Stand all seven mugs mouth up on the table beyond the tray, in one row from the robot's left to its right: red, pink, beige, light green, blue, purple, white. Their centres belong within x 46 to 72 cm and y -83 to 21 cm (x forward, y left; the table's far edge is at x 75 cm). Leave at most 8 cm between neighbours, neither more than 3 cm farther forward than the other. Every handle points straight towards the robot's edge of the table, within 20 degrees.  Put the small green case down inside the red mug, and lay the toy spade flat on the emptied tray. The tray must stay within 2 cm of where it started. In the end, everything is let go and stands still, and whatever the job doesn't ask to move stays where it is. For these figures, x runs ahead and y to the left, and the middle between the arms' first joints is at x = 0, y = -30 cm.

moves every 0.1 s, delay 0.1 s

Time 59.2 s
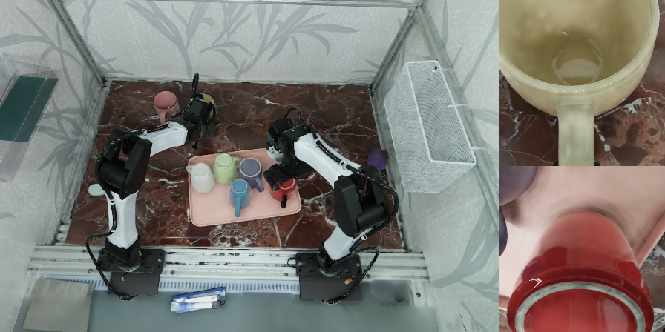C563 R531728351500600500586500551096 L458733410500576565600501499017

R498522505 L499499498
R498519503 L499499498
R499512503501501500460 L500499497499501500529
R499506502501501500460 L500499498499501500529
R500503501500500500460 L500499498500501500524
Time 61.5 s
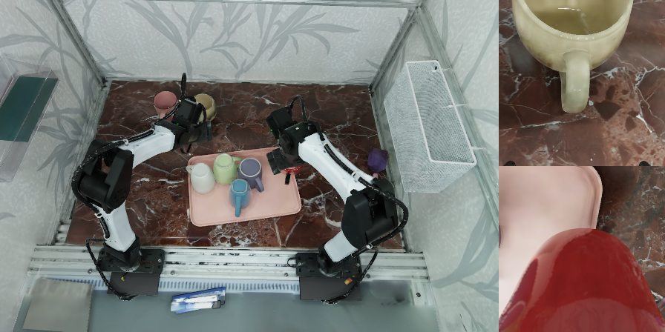C563 R534710365513593534594477526086 L458725399515578561598482499074

R497446541535519509490 L509478494504501477500
R494445541535519511490 L509478493504502477500
R492444541535519513490 L508478492504502477500
R489445540534519516490 L508477492504502477500
R487445540535518519490 L508475492504502477500
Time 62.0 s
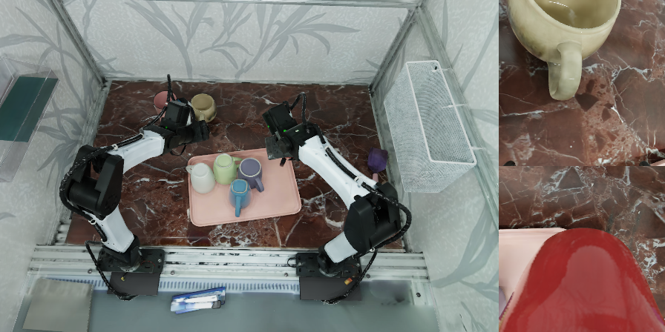C563 R532702376516582556598480502086 L458722396531573561592461500074

R485445540534517522490 L508475491504502478500
R482446539534516524490 L507474490504503478500
R479449537531515526490 L507474489504503478500
R475451537530513528490 L506474489505503477500
R470453538528510530490 L506474488505504477500
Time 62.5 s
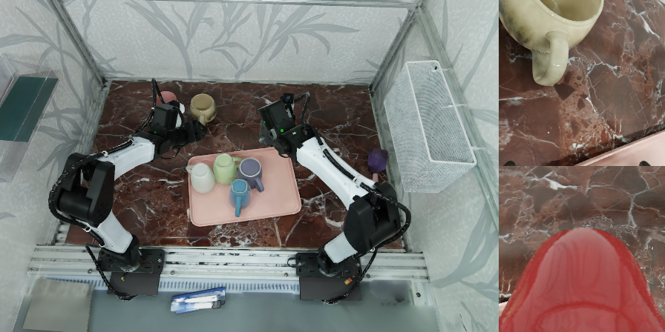C563 R526694386510568573599503484086 L458718393546565560581442501074

R466458539526508532490 L506474488505504477500
R460464539523503533490 L506472488505505478500
R454467537521499535490 L506471487505505478500
R449468535519493535490 L505470487505505478500
R447466534518490536490 L505471486505505478500
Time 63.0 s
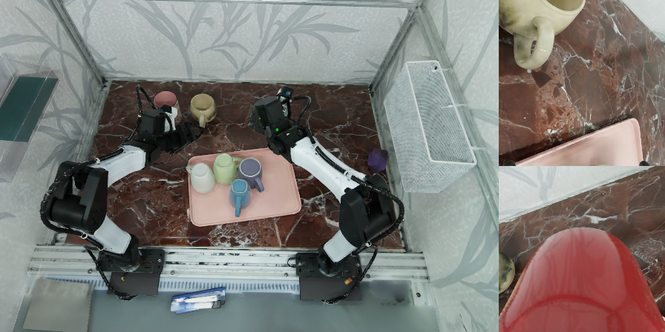C563 R515693397495557582593533482086 L457715389560553559566425501074

R447465531517486535490 L504471486506506478500
R448464529516483534490 L503470485506506478500
R451464526515480532490 L503469485506507478500
R454464524515478531490 L503466484506507478500
R458463519515476529490 L502465483506508479500
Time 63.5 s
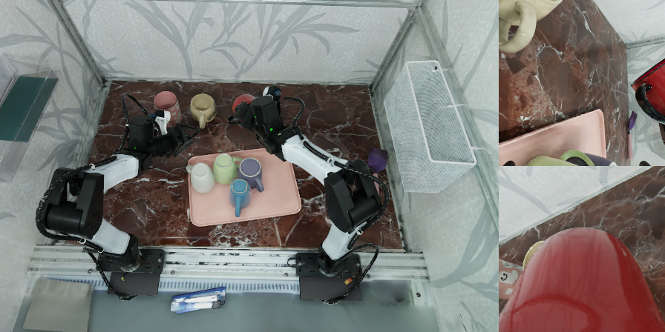C563 R499698404464550579580560498086 L456710385572539558547412501074

R460462514516474528490 L501466482505508479500
R465459509517473527490 L501465481505508479500
R469457506518472526490 L501466479504509480500
R475453501519471525490 L500466478504509480500
R480451497520471525490 L499464477504510480500
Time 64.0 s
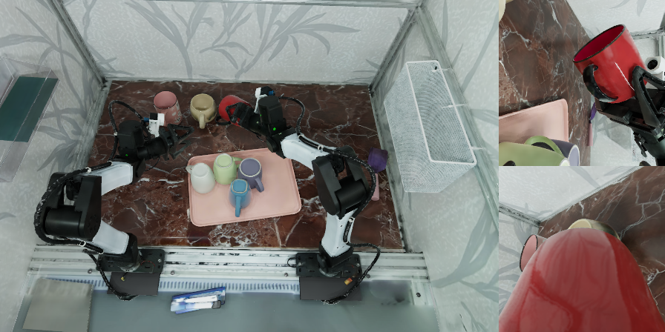C563 R490703407435538566562577517086 L454704381581523555526403502074

R482445490521471526490 L499465475503510481500
R483440484521472527490 L500465474503511482500
R482437478520475525490 L501469476503510486500
R482437476519478523490 L502473479504509489500
R483439476518481520490 L503477482504508492500
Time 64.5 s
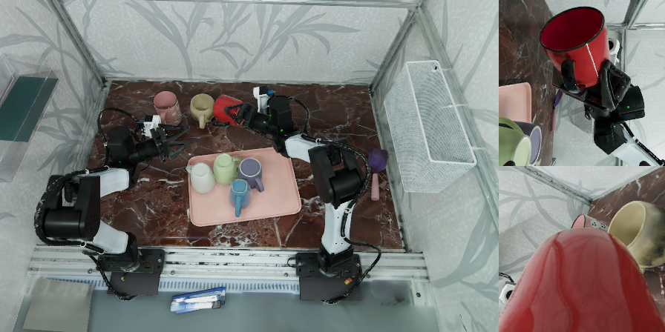C563 R486699403414516548536587534086 L453697376587508549507400504074

R486445480517485517490 L503481483504506494500
R489453483515488513490 L502485485503505495500
R490459484514490511490 L502489487503504497500
R491462486513491510490 L503489489504504498500
R492464486512492509490 L504491490504503498500
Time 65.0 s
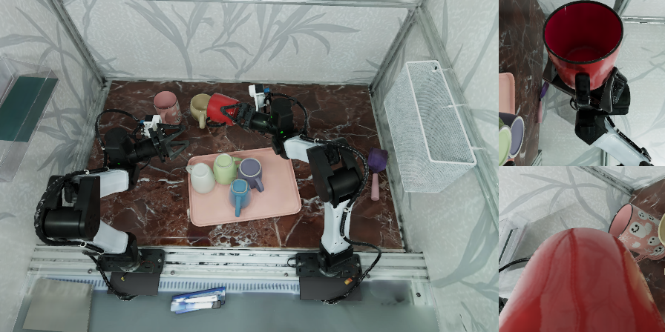C563 R482692398408505539522589541086 L453694375588504546501400505074

R492465487512493509490 L505491491504503498500
R492465486512493509490 L506491491504503499500
R493466488512494508490 L505493492504503499500
R495468490512495507490 L505494492504503499500
R497470493512496507490 L504494492504503499500
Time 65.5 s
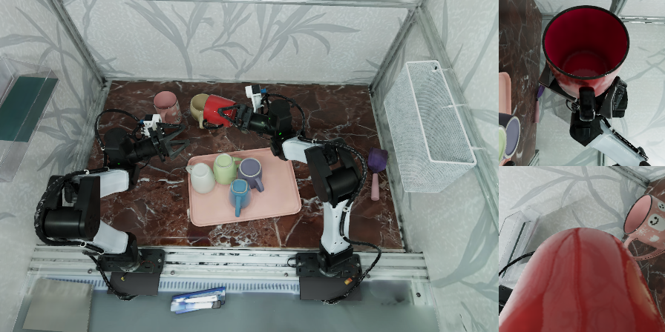C563 R480690396406502534516590541086 L454693375589502546500400504074

R499470494512497506490 L504495492503503500500
R499471495512497506490 L504496492503503500500
R499471495512497506490 L504497492503503500500
R499471496512498506490 L504496492503503500500
R499471496512498506490 L504496492503503500500
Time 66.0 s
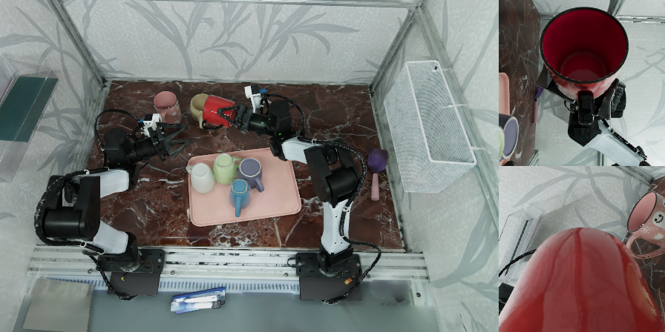C563 R480690395406501533515590542086 L454692375589502546500400504074

R499471496512498506490 L504496492503503500500
R499471496512498506490 L504496492503503500500
R499472496512498505490 L504496492503503500500
R499472496511498505490 L504496492503503500500
R499472496511498505490 L503497493503502500500
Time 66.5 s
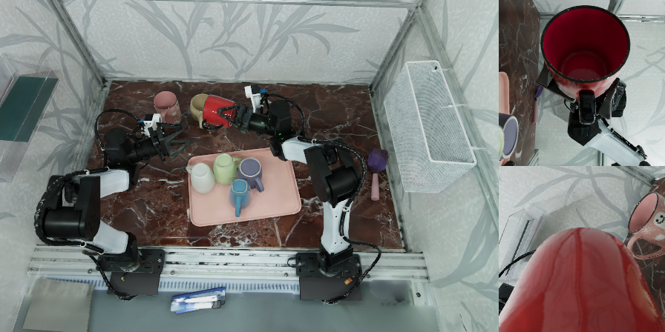C563 R480690395406500533515590542086 L454692374589501545500400503074

R499472496511498505490 L502497495
R499472496511498505490 L501497497
R499472496511498505490 L500498498
R499473496511498505490 L500498498
R499474497510499505490 L500498498
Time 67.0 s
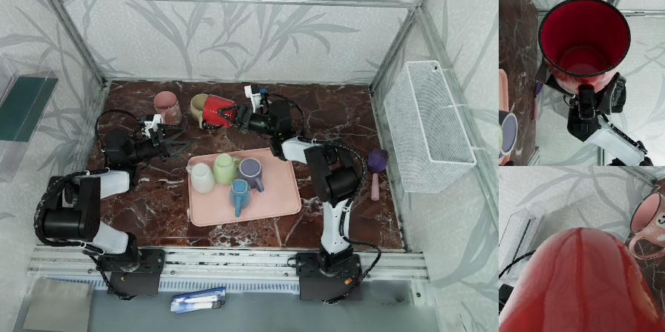C563 R480689395405499532514589544086 L455692373590501545500400502074

R500477498509499504490 L500498498
R500480499507500503490 L500498499
R500482499506500503490
R500482499506500503490
R500482499506500503490
R500482499506500503490
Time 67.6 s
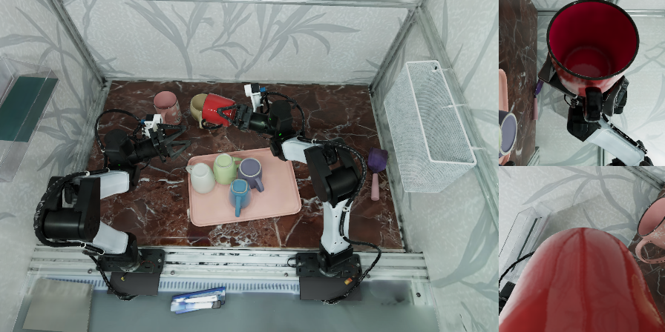C563 R480687394405497531512588547086 L455692373590501545500400502074

R500483499506500503490
R500483500506500503490
R500484500505500503490
R500484500505500502490
R500484500505500502490
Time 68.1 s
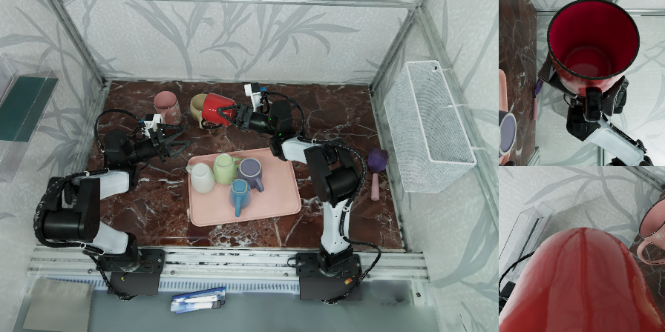C563 R480687394405496531512587547086 L455691373590500544500400501074

R500485500505500502490
R500486500505500502490 L503495504501504501500
R500486500504500502490 L506489509502507502500
R500487500504500502490 L519487516502507502500
R500488500504500502490 L531491521501506502500
R500488501504501502490 L526503516498503502500
R500489501503501502490 L522509517496499502500
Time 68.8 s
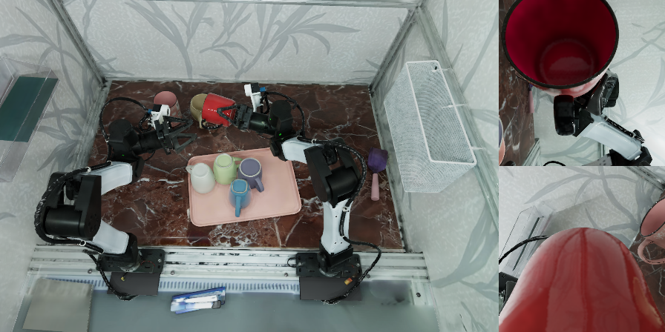C563 R480687394405496531512587547086 L463686375594499534501400496074

R500490501503501501490 L519508519497496502500
R500491501503501501490 L521505521498496501500
R500492501 L520505520499497501500
R500492501 L510505518498496501460
R500492501 L503504516499496501460
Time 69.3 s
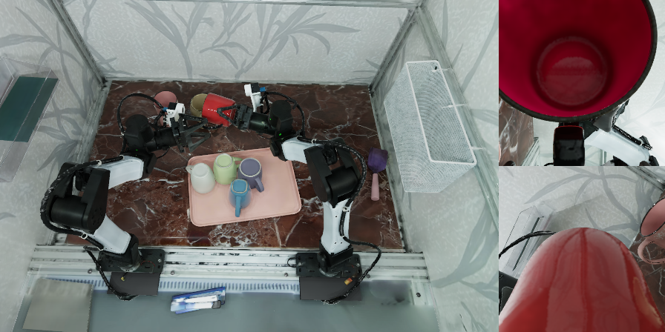C563 R480687394405496531512587547086 L471687377594501534502400498058

R500492501 L499503513499496501460
R500492501 L499503511499497501463
R500492500 L499504511499497501471
R500493500 L499501510500497501486
R500493500 L499501510499497500486
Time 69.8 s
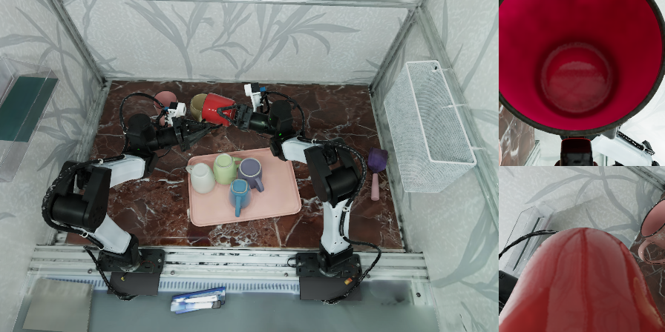C563 R480687394405496531512587548086 L471688378594501535502400498014

R500493500 L499501510499497500486
R500494500 L499494510502497499490
R500495500501500501490 L499487511506497499490
R500501500499500500514 L499480510510497498490
R500507499497500499511 L499474510513498498490
R509510497496500498510 L495472515515494500490
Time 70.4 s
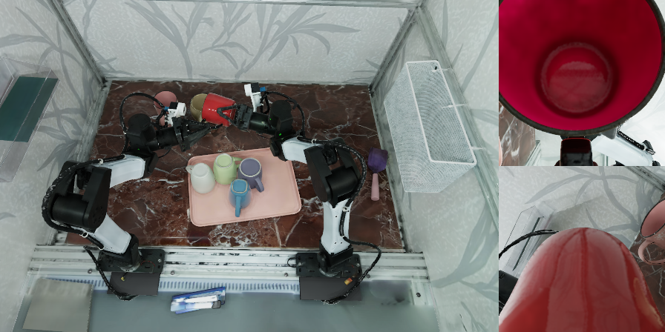C563 R480686394405495531511586549096 L471688378594501535502400498014

R519516495494500497500 L490470520517491501490
R529517493493500497500 L480467529520486505490
R537515492493500497500 L472463535523482509490
R541509493494502497500 L463460539524479512490
R541506491494504497500 L458459541525478515490
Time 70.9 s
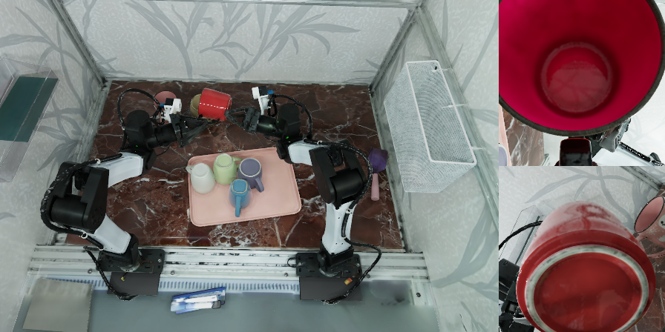C563 R489688392405496532513587547096 L466686385589505546510401491014

R528506491494503497500 L468465531522484512490
R529508494493508495481 L468469530520485514490
R531511497491512492481 L466471530518485515490
R530515499490513492489 L468469527518487514490
R534513504490517491500 L463464530519486515490
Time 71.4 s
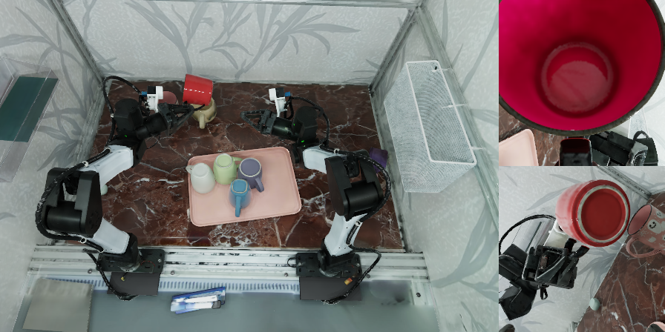C563 R500682389408498540519586547077 L455685395577514562529405486014

R536517505489519490500 L462463531520486517490
R533522504487517490500 L466462528519487515490
R535520503488518489500 L462462530519486516490
R538520503488519489500 L460465532518485517490
R536523502487518489500 L463466530517487516490
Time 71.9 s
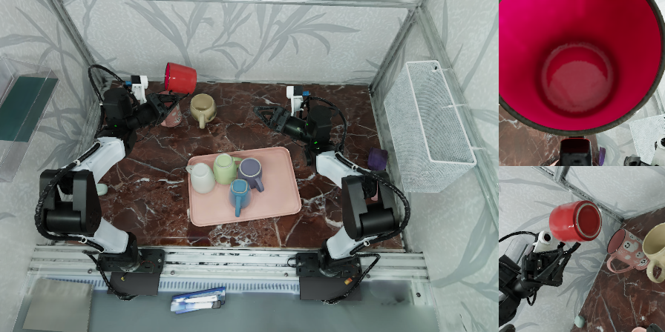C563 R511678389418504557533585541077 L444683403565521573546413484014

R539521501487519489500 L460466533518485517490
R541521500486520489500 L458469535517484517490
R538524499486518490500 L462473532516486516490
R541523498486520489500 L458472533516484517490
R543524497486521488500 L455470534517483518490
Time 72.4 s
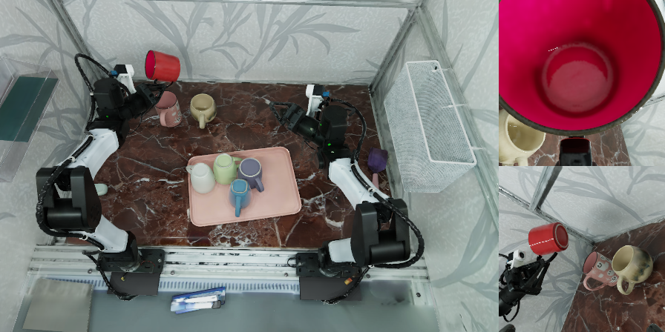C563 R524673389433511573548582532077 L432681411549525584562423487014

R537526497486518490500 L461467530517485515490
R541523495486519489500 L457466531517483517490
R545523495485521488500 L454466531517482519490
R537523495486517490500 L462465527516485516490
R540516494487518490500 L457468526515484518490
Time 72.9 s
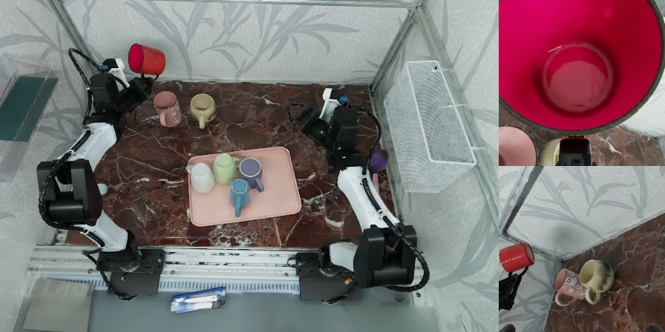C563 R537673388452522585561578514077 L421682419529527592576436495014

R542514493488519489500 L454472526514483521490
R542513492488519490500 L450479526512483525490
R539511491489517491500 L447485524509483527490
R527515493489512493500 L450494519504486528490
R518519495489508495500 L453499515501489528490
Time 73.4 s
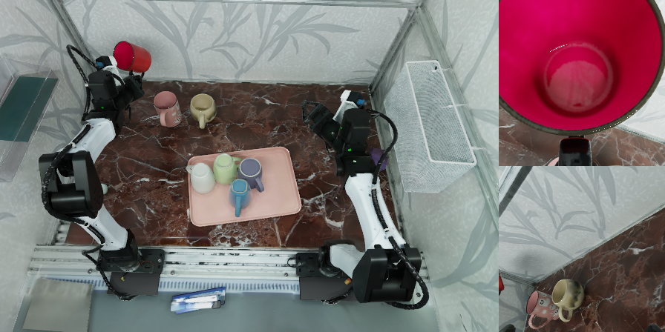C563 R548670386471529591569573500077 L408688425509533594590456507014

R511520496490505497500 L465491513503492522490
R509518497491503498500 L470495510501496520490
R508516497493503498500 L472499509498499520490
R507515497493502498500 L475493510500499517490
R506514497493502498500 L475500507497501517490
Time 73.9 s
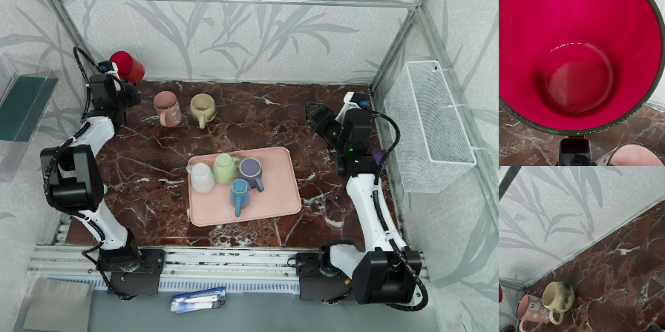C563 R549671386473531591570572496077 L401699424499546589597478513014

R507514497493502498500 L476505504495503516490
R506514497493502498500 L479500506497503514490
R506513498494502498500 L481505504495505513490
R506513498494502499500 L483509502494507512490
R507513498494503499500 L485504504496507511490
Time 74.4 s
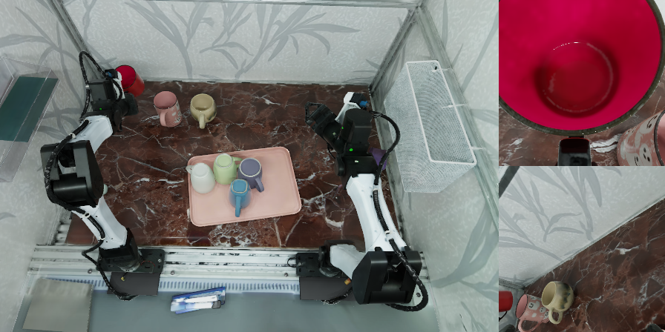C563 R549672386473532591570571496077 L397711419497561579599493509014

R507513498494502499500 L487509502495508509490
R506513498494502499500 L489513500494510507490
R506513498494502499500 L491506504497508505490
R506513498494502499500 L491507509501506504490
R506513498494502499500 L491506514505503503490
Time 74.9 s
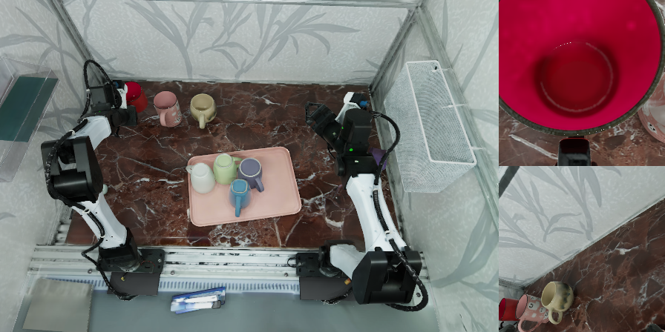C563 R550672386473532591570571496077 L395722414500573568600500500014

R506513498494502499500 L491505517508502502490
R506513498494502499500 L491505517509501502490
R506513498494502499500 L491505513506500502490
R505512498494502499500 L491504510504499501490
R503510498495501499500 L491497511505499501490
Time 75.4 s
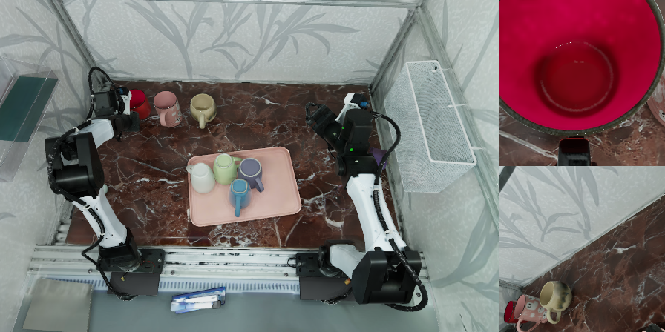C563 R551673385474534590570571493077 L396730413502575566600500498014

R502507499497501499500 L491498508504499501490
R501504500 L491500506503499501490
R501503500 L492503505502499501490
R501503500 L491501506
R501503500 L491501506502499501490
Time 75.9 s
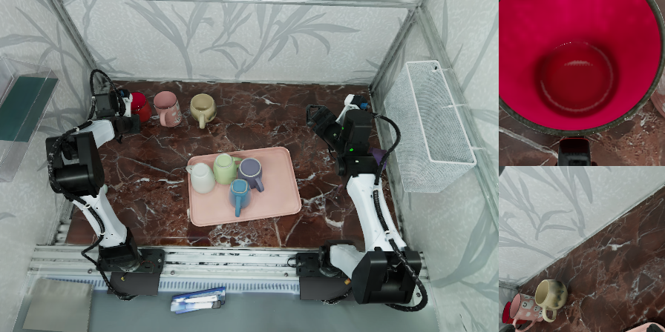C563 R551674385475536590570571492077 L396732412502576565600499498014

R501503500 L491502505501499501490
R501503500 L492503504
R501503500 L492504503500499501490
R501502500 L492504503
L491503504
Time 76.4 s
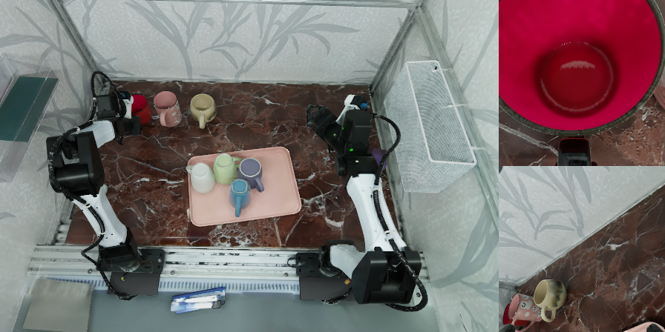C563 R551675385475536590571570491077 L396733411502577564600499497014

L491503504
L491503504
L491503504
L491503504
L492502504
L493502503
L496502501
L497502501
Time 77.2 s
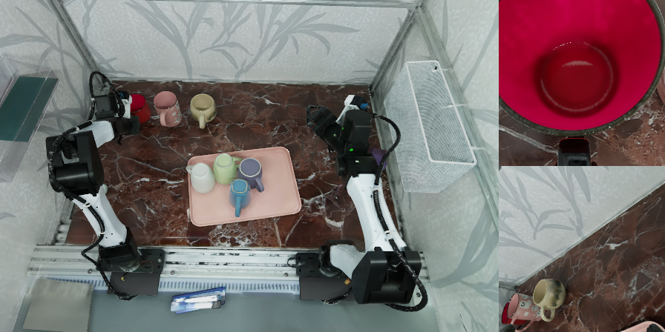C563 R551675385475537590571570491077 L395733412502576565600500498014

L497502501
L497502501
L497502501
L498502501
L498502501
L498502500
L498502500
L498502500
L498502500
L498502500
L498502500
L498501500
L499501500
L499502499
L499501499
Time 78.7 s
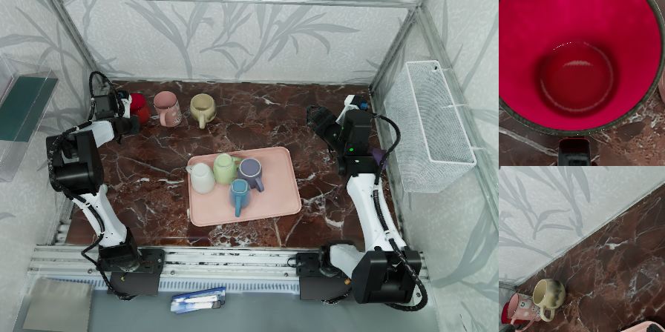C563 R551675385475537590571570491077 L394733413501576565600500498014

L500501499
L500500499
L500498499
L500498498498499499532
L500498499498499499532
L500499498498499499526
L501501496
L502503494497500499500
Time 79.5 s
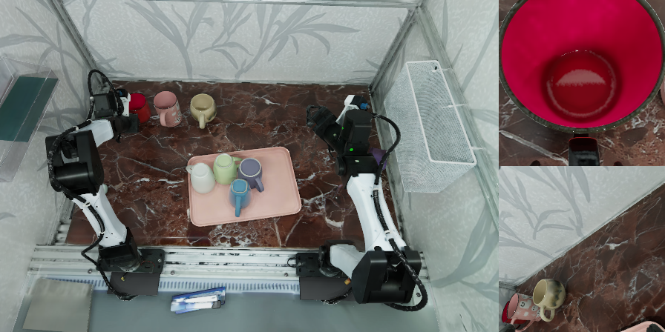C563 R551675385475537590571570491077 L393732414501575566600501498043

L502503494497500499500
L503496489497500499500
L503489483497500499500
L506477472496500499540
L508465463496501499540
L521462462495503498534
L532469465493505497514
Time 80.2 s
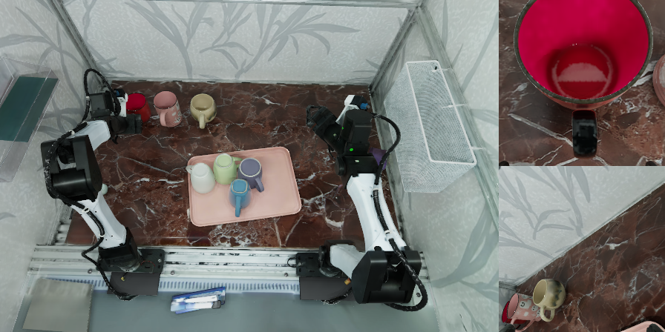C563 R551675385475537590571570491077 L393723408500575566600501499087

L542482465489506495508
L537495470489506495500
L541496473488506495500
L542491476489506495500
L550485478490507495500
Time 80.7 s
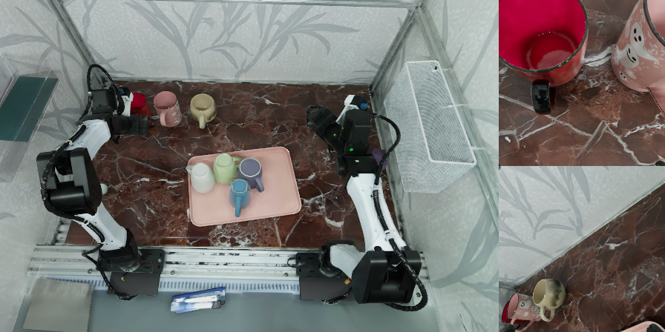C563 R551675385475537590571570491077 L404719401506581559600498492093

L540482482493505496500
L539481482494504497500
L539483480492504497500
L547483479491506498500
L537484481493505498500
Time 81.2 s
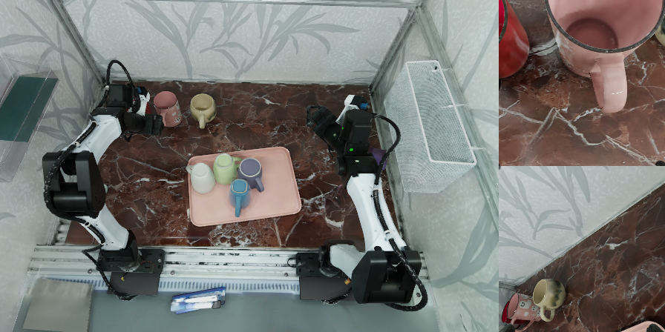C563 R551675385475537590571570491077 L420715399513584552598495483093

L535486478493504499500
L535487476492503499500
L542484475492504499500
L536484479494504499500
L534485476493504499500
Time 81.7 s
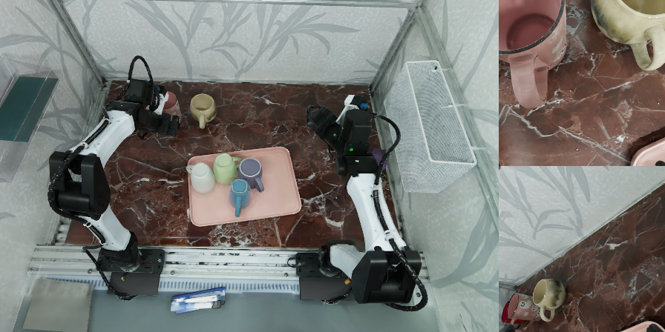C563 R551675385475537590571570491077 L435711395518587547597493475093

L533487474492504500500
L538485472492504500500
L532489475493504500500
L530492472492503501500
L530493470491503502500
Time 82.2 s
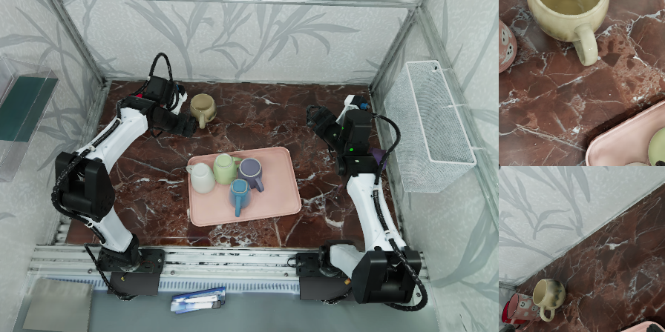C563 R551675385475537590571570491077 L448707391522588542595491469093

L536490468491504503500
L530493472492504502500
L526497469491503503500
L524500467490503504500
L529498464490504505500
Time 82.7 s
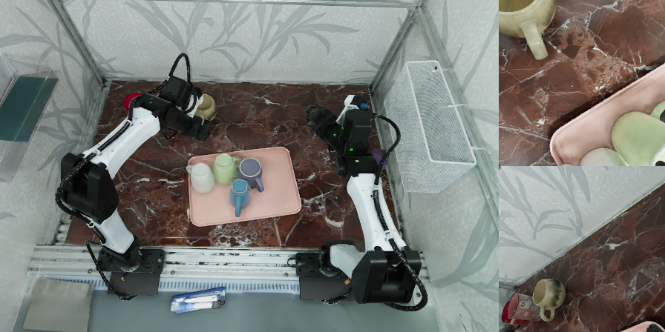C563 R551675385475537590571570491077 L460703384523590537593491463093

L525498468491504504500
L522498466491503505500
L520499463490503506500
L524498459490504507500
L520499463491503505500
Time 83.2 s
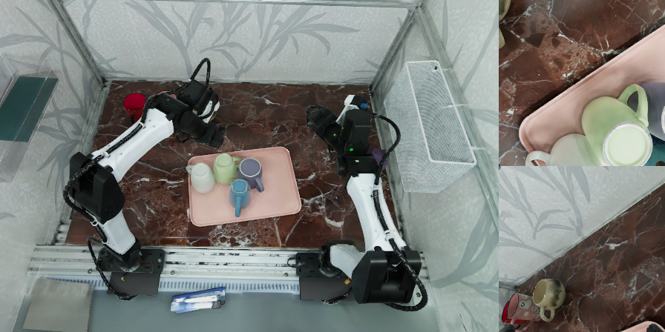C563 R551675385475537590571570491077 L473700375524592531589491456093

L516500461491503506500
L514500460491503508500
L518499456492504509500
L514500461493503507500
L510502458492503508500
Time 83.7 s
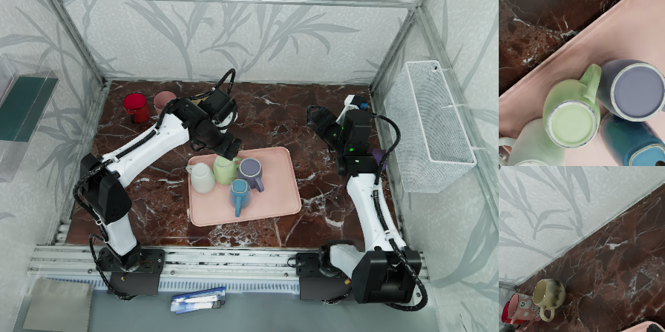C563 R551675385475537590571570491077 L485699364523594524585492449093

L507502457492503510500
L511501453492504511500
L508502459493504510500
L503506461493503510500
L497508464494502511500
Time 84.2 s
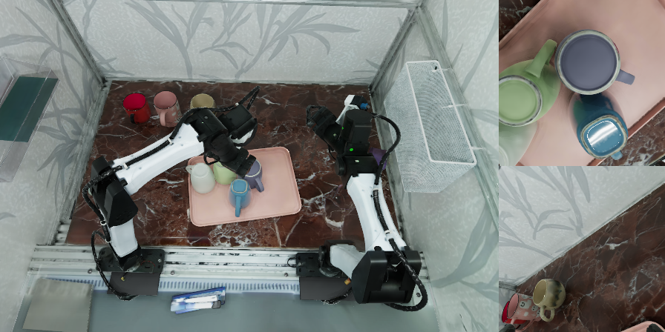C563 R551675385475537590571570491077 L492699352520596518582494443093

L497508465494502511500
L498507465495502510500
L497506470495502509500
L493507479496500508500
L491510485497499507500
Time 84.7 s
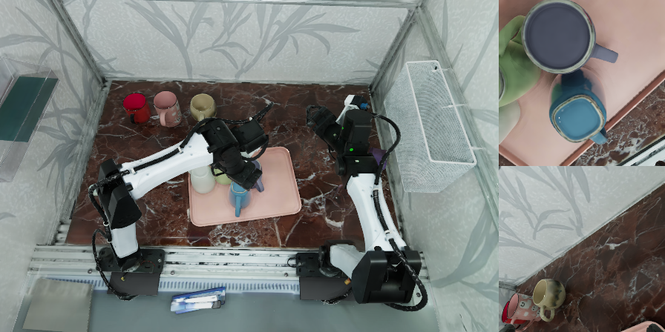C563 R551675385475537590571570491077 L495701344515598515580497440093

L490511488497499507500
L490513488497500507500
L490515488497500507500
L490516487497500506500
L491514487497500506500
